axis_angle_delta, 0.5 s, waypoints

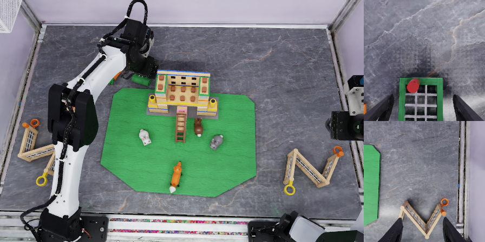R 267 -410 198, 41 0 -91, 0 -100 0, 52. L 540 134 22, 35 -12 -93, -31 -95 1, 79. Camera -1 -28 863, 38 3 -93, 3 -100 -2

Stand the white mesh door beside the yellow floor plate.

right position: 0.0 0.0 0.0; rotation: -0.25 -0.97 0.02 0.1; gripper: 5.3
left position: 0.0 0.1 0.0; rotation: -0.05 -0.37 0.93 0.1; gripper: 2.0
